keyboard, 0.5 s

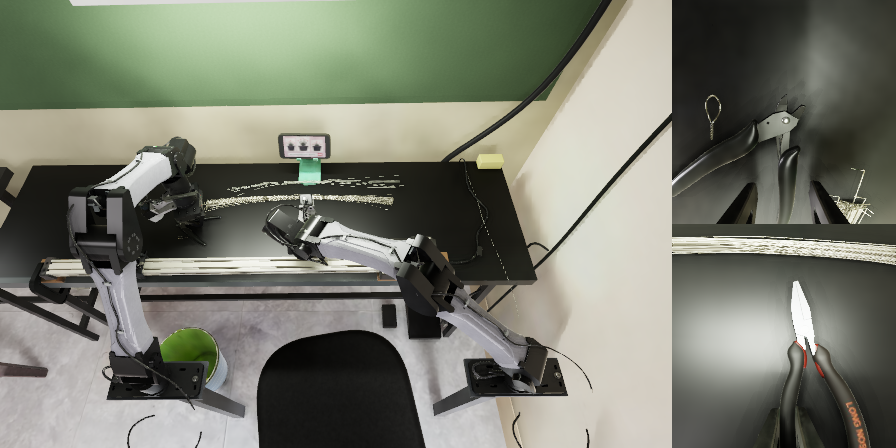R -84 894 497, -2 80 60, 100 -1 4, 12. L -398 889 555, 0 100 -1, -26 1 97, 37. Camera 909, -1 86 51, 100 2 0

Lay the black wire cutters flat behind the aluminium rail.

R> x12 L> f4 s1
